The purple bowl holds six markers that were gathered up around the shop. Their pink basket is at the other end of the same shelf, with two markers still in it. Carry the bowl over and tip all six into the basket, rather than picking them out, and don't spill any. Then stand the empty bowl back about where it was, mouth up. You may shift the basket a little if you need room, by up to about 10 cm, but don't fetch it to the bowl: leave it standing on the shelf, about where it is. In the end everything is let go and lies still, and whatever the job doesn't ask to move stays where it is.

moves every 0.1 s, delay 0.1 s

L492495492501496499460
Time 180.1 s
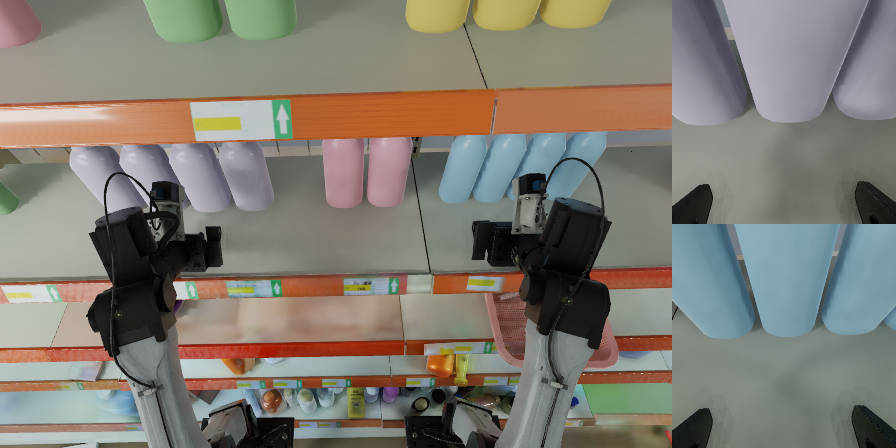C555 R571643351499556583600502500093 L434642350501556583600500499092

L485490484503492499460
L473481469506484498472
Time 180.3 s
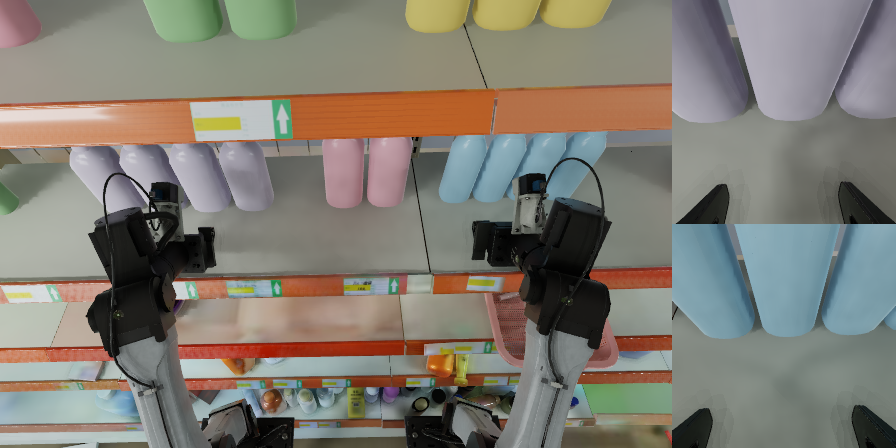C555 R571643351499556583600502500093 L432642349498557582600500503053

L467472456509478498489
L466469448510474498495
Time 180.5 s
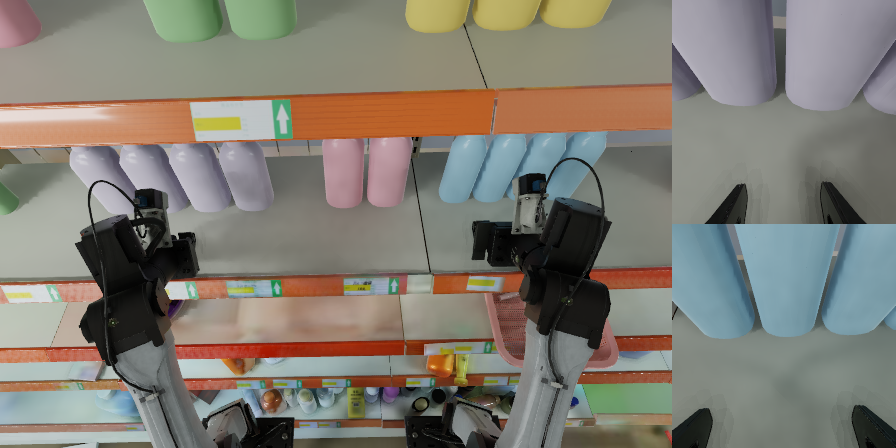C555 R571643351499556583600502500093 L424641342487557581599498517043

L469470448511473498500
L471482451509473497500
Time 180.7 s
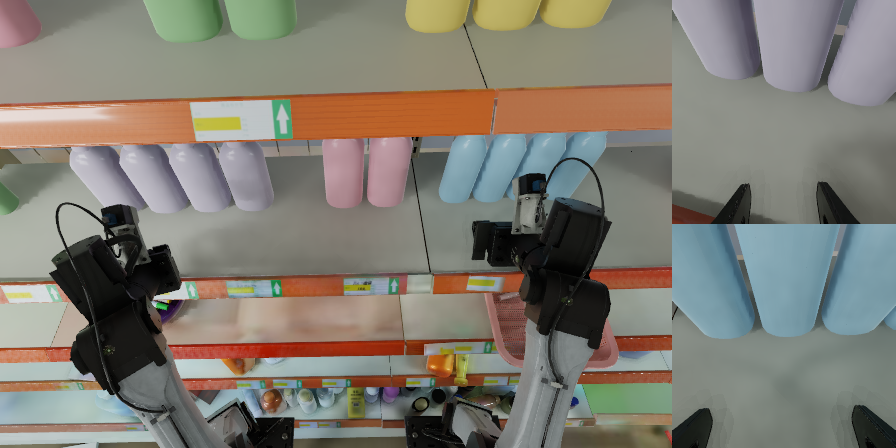C555 R571643351499556583600502500093 L417637333472553580594497535043

L471492454507472496500
L472505458505473495500
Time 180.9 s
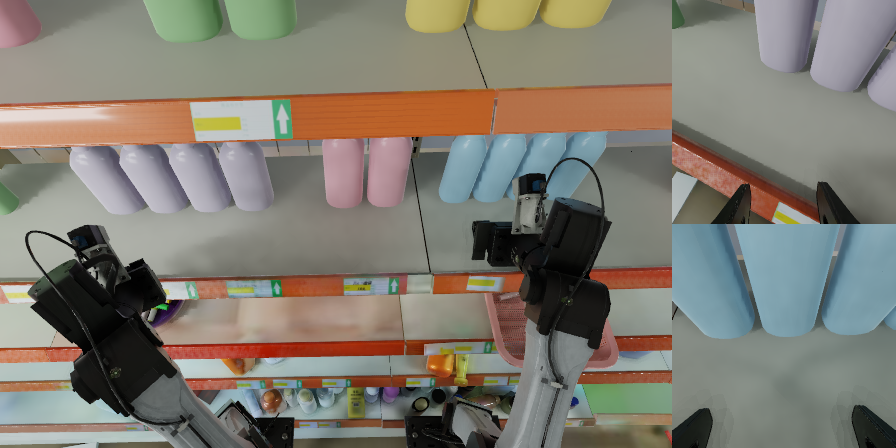C555 R571643351499556583600502500093 L413636326461552576588495548043

L471517462503474493500
L469532466501477490500
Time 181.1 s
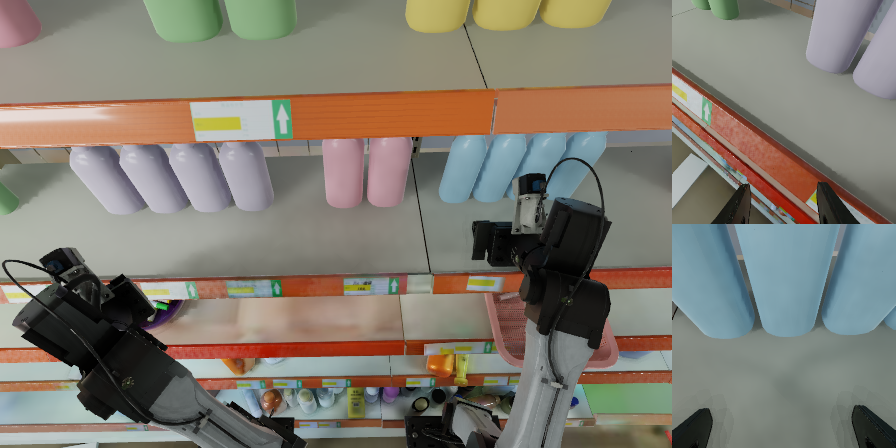C555 R571643351499556583600502500093 L406638315446551566574492567043

L467539470500479489500
L465546478500483488500
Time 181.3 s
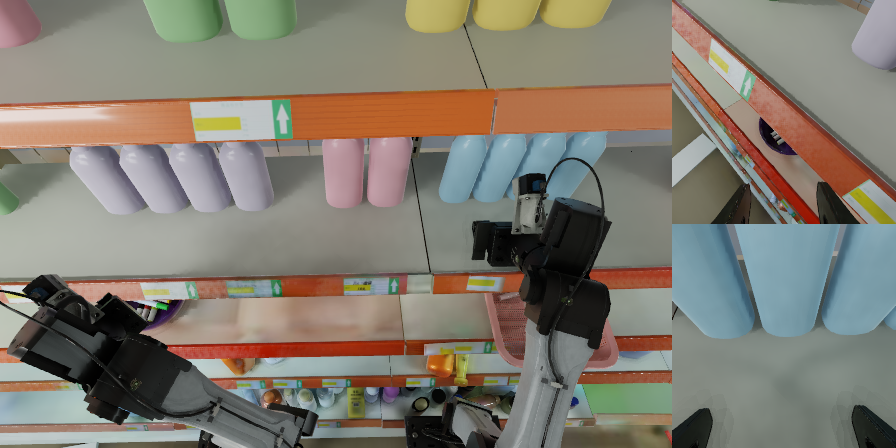C555 R571643351499556583600502500093 L400646309441557557562487577043

L465548483501485489500
L466554490502488488500
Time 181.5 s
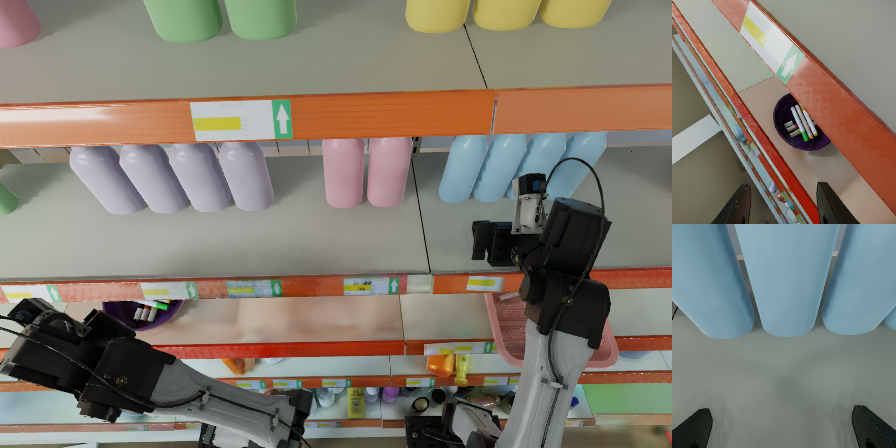C555 R571643351499556583600502500093 L395652307440560552556485582043

L466558495503489487500
L467561501503490486500
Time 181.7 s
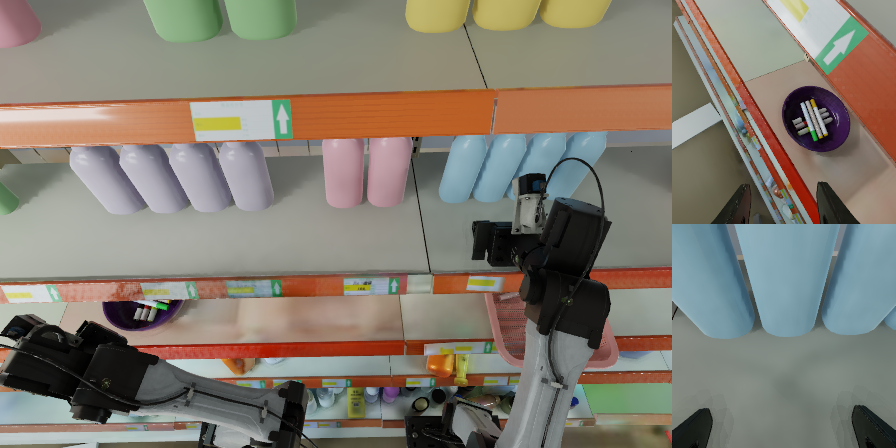C555 R571643351499556583600502500093 L387664305441564549549479585043

L467563505503491484500
L469565512503491484500
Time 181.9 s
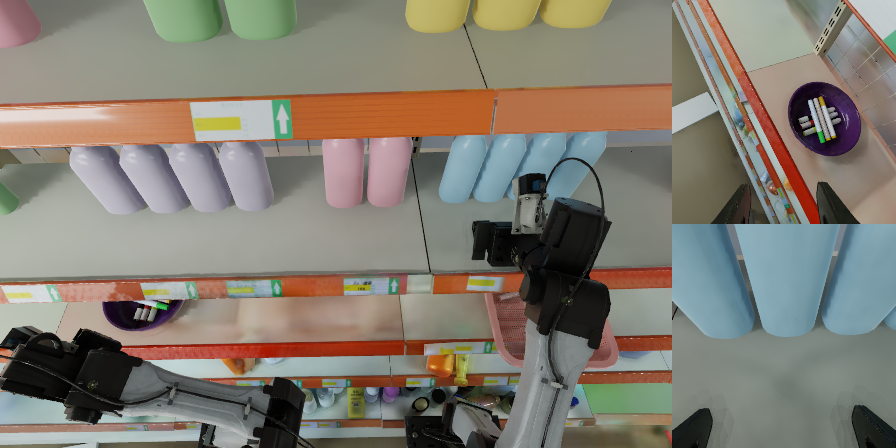C555 R571643351499556583600502500093 L381675306445568547542474587043

L472566518503492484500
L477563526504493485500
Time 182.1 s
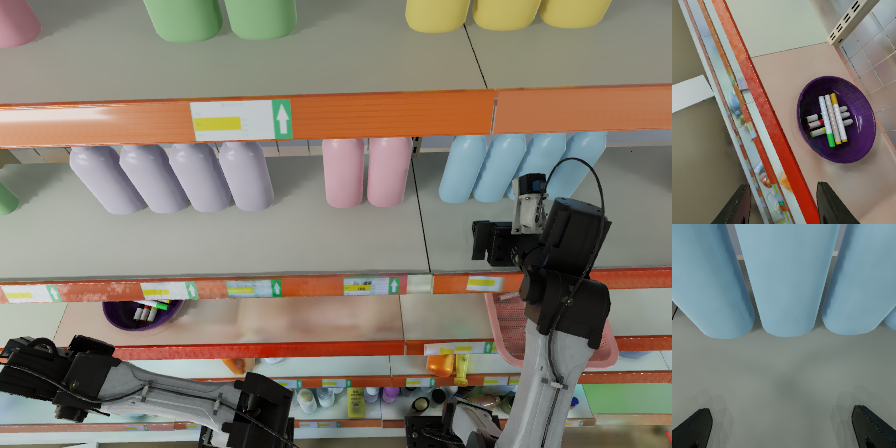C555 R571643351499556583600502500093 L376684308448572546538471588043

L479562530504493486500
L482561537504492486500
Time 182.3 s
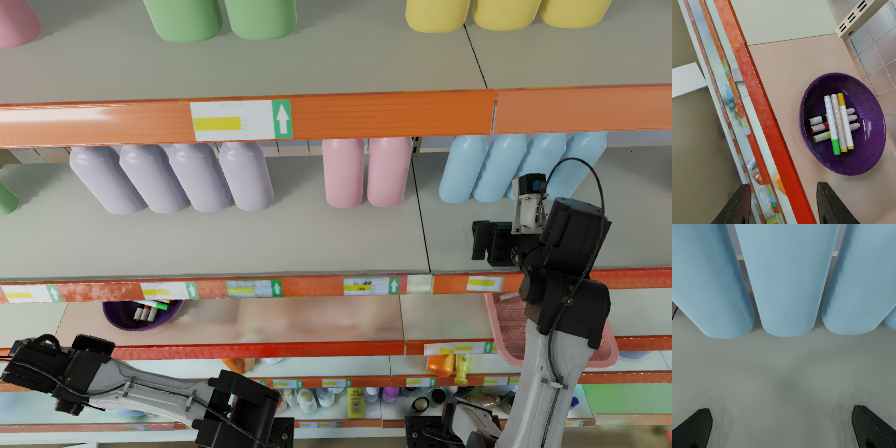C555 R571643351499556583600502500093 L370698314453575547533465588043

L484559541503492486500
L488550540503491488500
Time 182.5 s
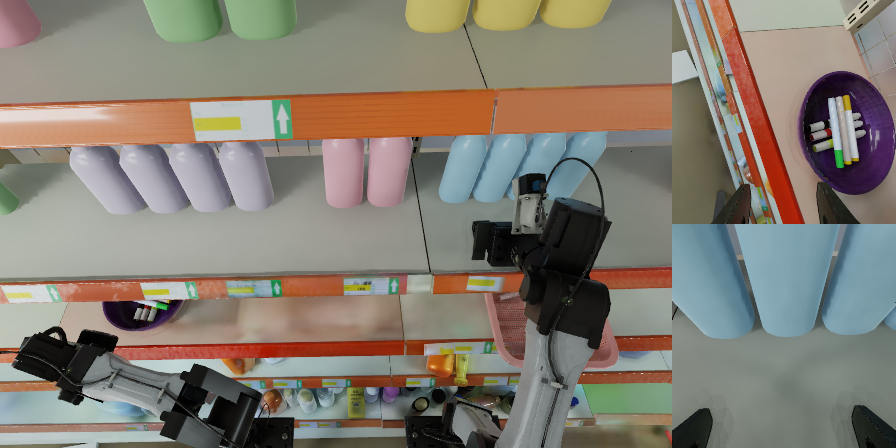C555 R571643351499556583600502500093 L366708321457576548529461588043

L491542538503491490500
L494529531502492493500
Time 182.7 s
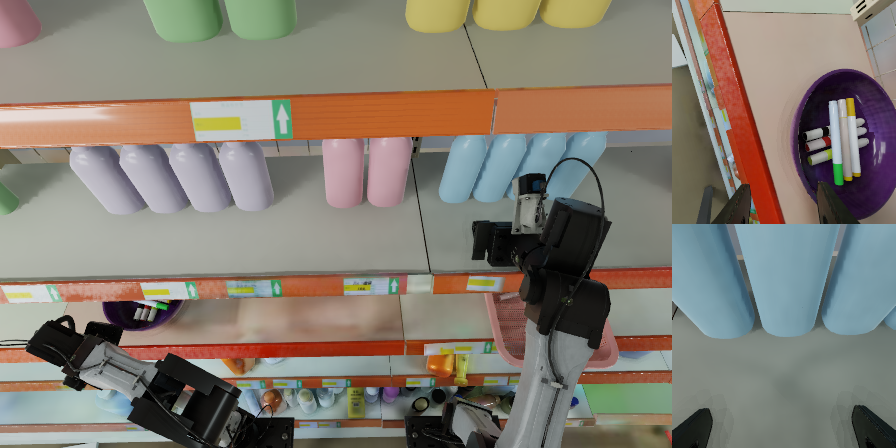C555 R571643351499556583600502500093 L364715328460578548524459588043

L496522525501493494500
L497512514501494497500
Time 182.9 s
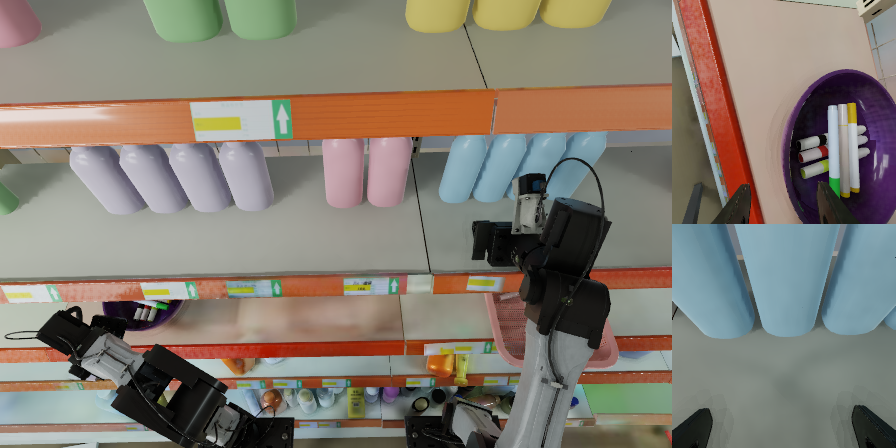C555 R571643351499556583600502500093 L364720332462579547520457588043

L497503507501496499500
L497498503
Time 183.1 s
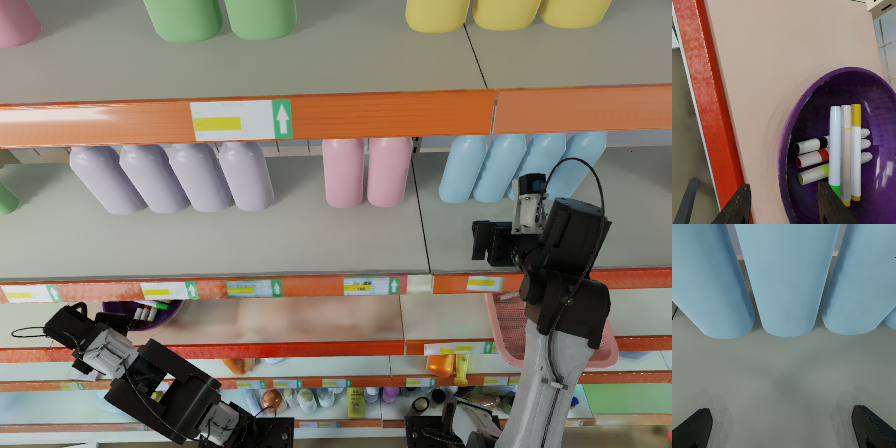C555 R571643351499556583600502500093 L364721333462580547517457588043

L498498503
L498498503
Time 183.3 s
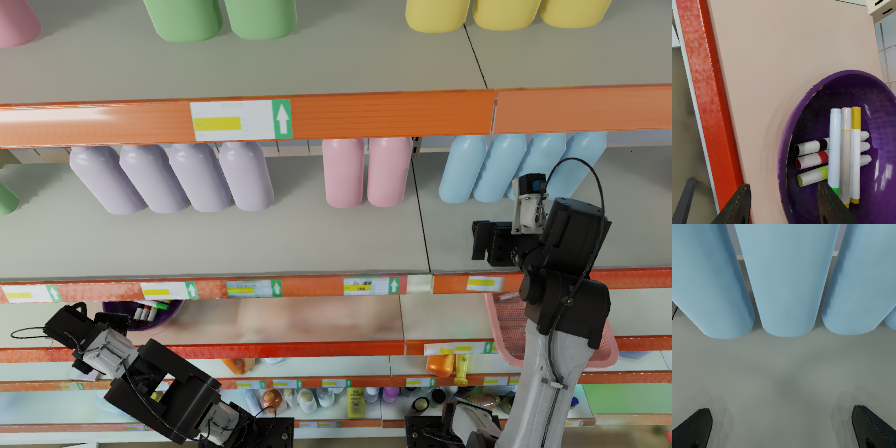C555 R571643351499556583600502500093 L364721333461580546516456588043

L498498504
L498498504
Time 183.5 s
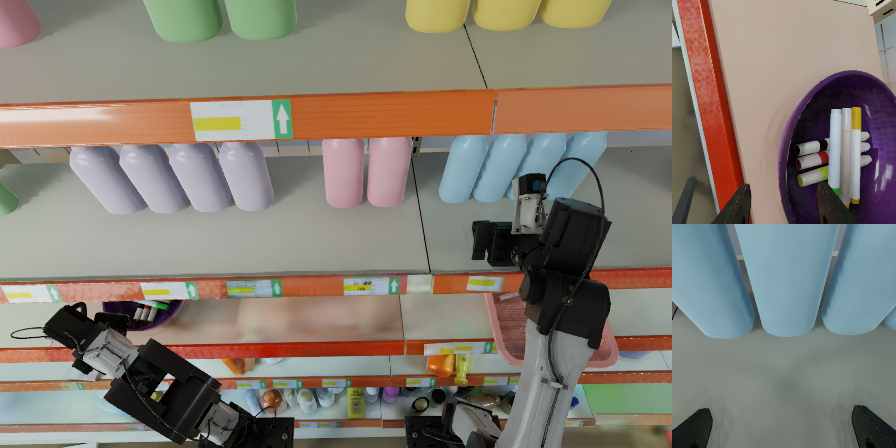C555 R571643351499556583600502500093 L364721333461580546516457589043

L498498503
L498498502
